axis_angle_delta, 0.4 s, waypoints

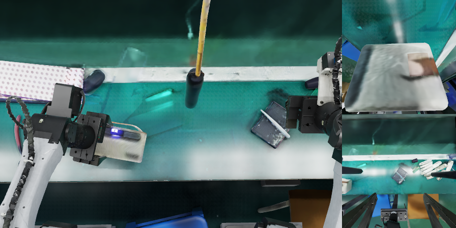R 273 -300 310, 49 -1 -87, -2 -100 0, 93. L 246 149 110, 8 -39 -92, 96 -21 17, 79. Camera 60 -12 1054, 26 0 -97, -1 -100 0

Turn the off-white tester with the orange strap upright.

left position: 1.0 1.0 3.8; rotation: 0.33 -0.71 -0.63 25.0; gripper: 3.9
